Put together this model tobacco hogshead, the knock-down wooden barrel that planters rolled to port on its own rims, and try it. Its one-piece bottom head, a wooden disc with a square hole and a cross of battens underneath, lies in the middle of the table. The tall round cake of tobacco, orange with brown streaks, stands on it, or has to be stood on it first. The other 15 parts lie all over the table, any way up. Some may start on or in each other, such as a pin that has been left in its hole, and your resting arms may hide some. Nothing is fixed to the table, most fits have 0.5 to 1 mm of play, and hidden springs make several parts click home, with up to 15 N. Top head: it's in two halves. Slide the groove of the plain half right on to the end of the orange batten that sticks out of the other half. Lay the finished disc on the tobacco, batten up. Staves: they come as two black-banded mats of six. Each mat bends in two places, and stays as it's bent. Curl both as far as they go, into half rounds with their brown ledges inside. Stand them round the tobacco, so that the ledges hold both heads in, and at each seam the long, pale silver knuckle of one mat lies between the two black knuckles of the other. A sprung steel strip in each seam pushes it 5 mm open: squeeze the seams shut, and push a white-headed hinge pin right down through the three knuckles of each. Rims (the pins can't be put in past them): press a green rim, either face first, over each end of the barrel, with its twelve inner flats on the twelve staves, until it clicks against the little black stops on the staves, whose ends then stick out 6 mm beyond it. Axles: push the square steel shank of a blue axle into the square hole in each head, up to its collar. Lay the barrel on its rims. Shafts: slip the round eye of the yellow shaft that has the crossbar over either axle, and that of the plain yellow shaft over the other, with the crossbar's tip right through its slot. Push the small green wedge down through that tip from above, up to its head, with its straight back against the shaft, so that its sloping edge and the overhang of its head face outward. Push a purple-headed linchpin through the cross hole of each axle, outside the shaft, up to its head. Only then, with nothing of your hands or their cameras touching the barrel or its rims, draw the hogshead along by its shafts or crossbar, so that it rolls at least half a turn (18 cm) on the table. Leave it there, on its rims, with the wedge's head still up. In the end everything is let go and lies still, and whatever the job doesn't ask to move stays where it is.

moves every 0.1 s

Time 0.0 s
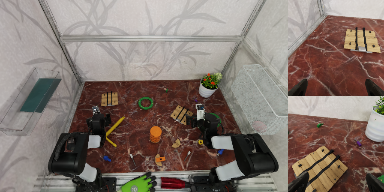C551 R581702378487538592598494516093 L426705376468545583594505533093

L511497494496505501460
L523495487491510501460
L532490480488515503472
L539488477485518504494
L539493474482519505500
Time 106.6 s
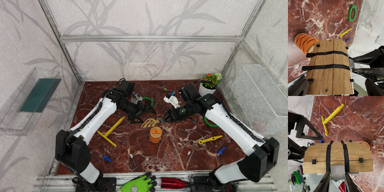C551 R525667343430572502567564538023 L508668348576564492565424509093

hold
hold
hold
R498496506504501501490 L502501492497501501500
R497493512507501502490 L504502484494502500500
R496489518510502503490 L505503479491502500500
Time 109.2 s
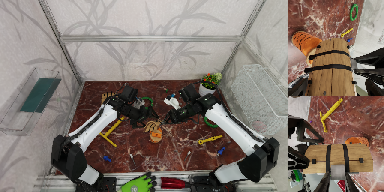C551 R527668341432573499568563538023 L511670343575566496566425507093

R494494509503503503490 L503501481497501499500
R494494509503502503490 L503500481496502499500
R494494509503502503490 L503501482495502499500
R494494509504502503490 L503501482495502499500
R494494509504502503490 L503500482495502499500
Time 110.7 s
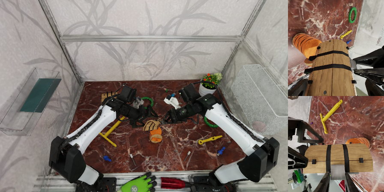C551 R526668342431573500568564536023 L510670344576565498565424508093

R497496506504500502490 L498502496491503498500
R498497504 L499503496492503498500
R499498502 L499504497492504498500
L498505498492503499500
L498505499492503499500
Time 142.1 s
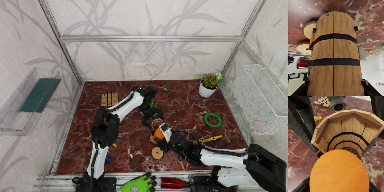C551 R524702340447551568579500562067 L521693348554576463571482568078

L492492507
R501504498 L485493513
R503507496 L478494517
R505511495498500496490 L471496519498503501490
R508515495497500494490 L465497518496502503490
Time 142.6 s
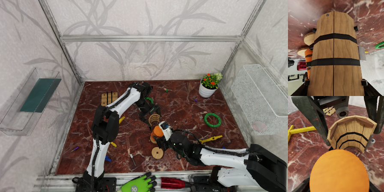C551 R522698342443546569578503562067 L517693357557575465570479568078

R510519495496500492490 L461498514493503505490
R510519495496500492490 L460499510491504506490
R510519495496500493490 L461499507497504504490
R509516495497500494490 L462500503502504503490
R507513496498500495490 L468497498504504502490
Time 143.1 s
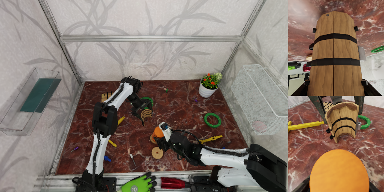C551 R523700341445549568578502562067 L505696365557574464569480569078

R506510497498500496490 L472495498508504502490
R504506499 L476489501512504501490
R502503500 L475490504513503502490
L476491506513502503490
L477491506512502504490
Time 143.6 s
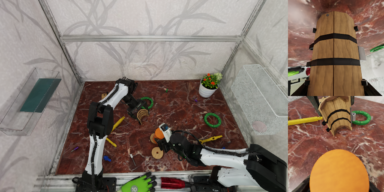C551 R524702340447552567578501562067 L500697367560574469569472567078

L480492504511502504490
L481492504503503506490
L480492503496503509490
L480492503489503510490
L481497495488502510490
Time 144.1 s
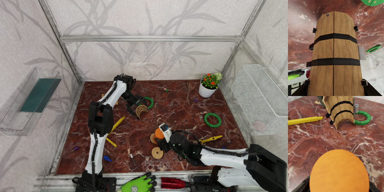C551 R524702340447552567578501562067 L499695373559576472570470565078

L481501485488502510490
L483497481491502509490
L485494485494502507490
L487494488496502506490
L487494490497502506490
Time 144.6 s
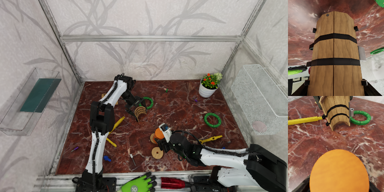C551 R524702340447552567578500562067 L496696371556576466571477566078

L489495491497502505490
L491495492497501504490
L493496491496501503490
L495496490495501502490
L497496490495500501490
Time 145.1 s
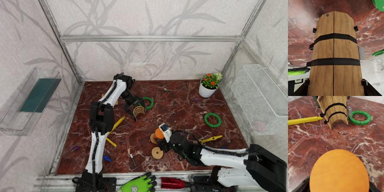C551 R524702340447552567578500562067 L494696371553578467573478565078

L498496490495500501490
L498496490495500501490
L498496490495500501490
L498496490495500501490
L498496490495500501490
L498496490495500501490
L498496490495500501490
L498496490494500501490
L498496490494500501490
L498496490494500501490
L498496490494500501490
L498496490494500501490
L498496490495500501490
L498496490495500501490
L498496490494500501490
L498496490494500501490
L498496490495500501490
L497497490495500501490
L497497490495500502490
L497497490495500502490
R498496500 L496495489492496502490
R496493500501500499490 L494493488490492501490
R492495503501500496490 L493493487487486501490
R487496506501500493490 L491495485485482501490
R485499508501500492490 L492499488486480501490
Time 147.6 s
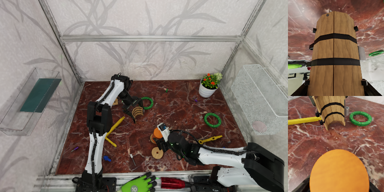C551 R521702341448553567578498563067 L492693368557575465565486575078

R488502507501500492490 L495502494489481501490
R492504506501501493490 L498505502493484500490
R496502503501501495490 L500508508496483499490
R497498502501501497490 L500511511497481499490
R498495502 L502511515501484498490
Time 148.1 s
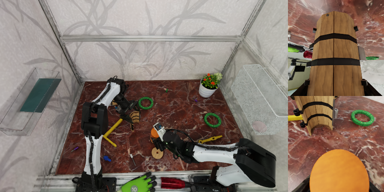C551 R519704342451556567578494563067 L489692359561569461548507588078

R499495502 L503512523505483498490
R498495502 L503514526506482497490
R498495501 L504514526507485497490
R498496501 L505512528510490497490
L507511530513495497490
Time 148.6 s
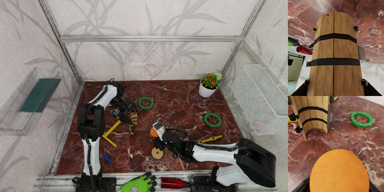C551 R518703343451556567578493562067 L488693358565568466534515593078

L507511528513497497490
L506510526513498497490
L506510526513498497490
L506510524513498497490
L505509523512499497490
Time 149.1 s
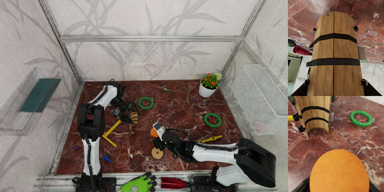C551 R519703343452556567578492562067 L489695360566568468531513594078

L505506521512500497490
L504503519511500497490
L503502516509500498490
L502502512507500499490
L502501509505500499490
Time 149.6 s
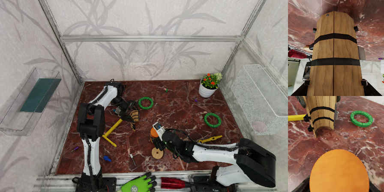C551 R519703343452556567578492562066 L490696364568569474531505595078

L501500506503500499490
L500500503
hold
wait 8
R500501500 L502502498502501501490
R500502500 L503504496503501502490
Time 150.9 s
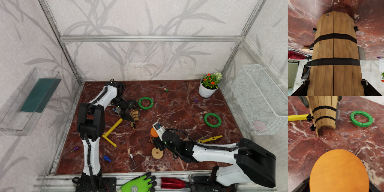C551 R519703343452556567578492562066 L490696365568569476531503595078

R500502500501499501490 L503505495504501502490
R500504500 L502507495504500502490
R501507500 L502508497504500502490
R502509499 L502507498504500503490
R503510498 L501506500503500503490
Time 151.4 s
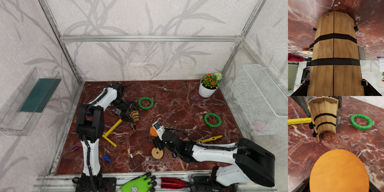C551 R517702343451554568578493562066 L490698364569569478531500595078

R504510497 L501503500502501503490
R505510497 L500503499502501503490
R505510497 L500502499502501503490
R505511497 L500502499502501503490
R505510497 L500502498501500503490
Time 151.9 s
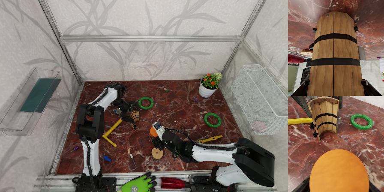C551 R518703343451554568578492562066 L491698364568570478532499595078

R504509497 L499502499
R502504499 L499502499
L499502500
R501502499
R500502499
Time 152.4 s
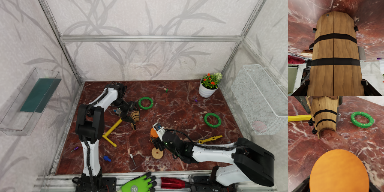C551 R518704343451555568578492563066 L491698364567572479531499595078

R500502499
hold
R501502499
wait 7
R501501499499500500523 L500501499500500500516
R501501499499500500523 L500501499500500500515
R501501500499501500520 L499501500500500500514
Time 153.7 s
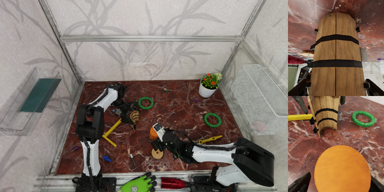C551 R518705342450555567577493563087 L490699364566572478531500595092

L500499501
L500498502
R500498501 L500498502
R504493496 L500498502
R508488490 L500498502
